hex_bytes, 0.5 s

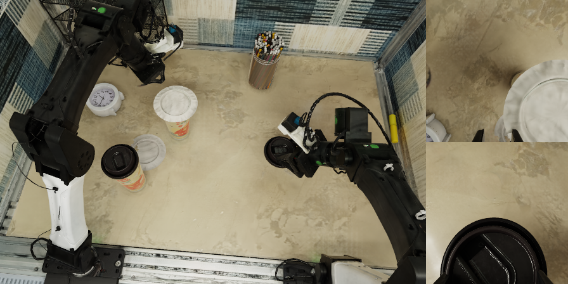R 197 692 300, -55 75 38, 61 5 79, 65. L -139 617 480, 27 94 21, 62 0 -78, 22. Camera 834, 1 90 43, 100 -1 0

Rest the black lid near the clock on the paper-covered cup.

AB27598377E28217D775964165A7828927DF618C3B
